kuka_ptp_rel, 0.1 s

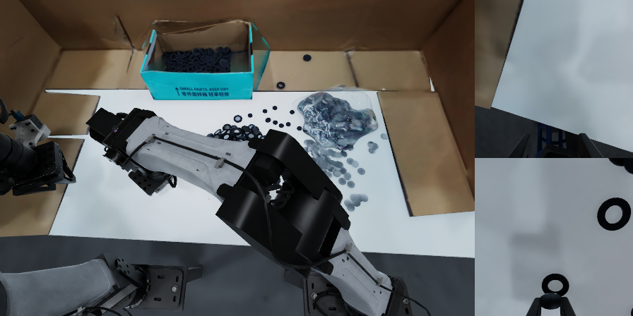R joints 61 134 110 -57 0 9, 236 202 31, 8 14 -99, 79 -62 -3, 18. L joints 39 85 65 -71 0 15, 191 384 116, -1 0 -100, 40 -91 0, 38. Camera 56 6 567, 41 4 -91, 4 -100 -2

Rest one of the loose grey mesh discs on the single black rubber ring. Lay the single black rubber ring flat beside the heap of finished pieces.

R: PTP_REL {A1 0.00, A2 0.03, A3 -0.15, A4 0.20, A5 0.00, A6 0.00}
R: GRIP(3.4)
L: GRIP(39.1)
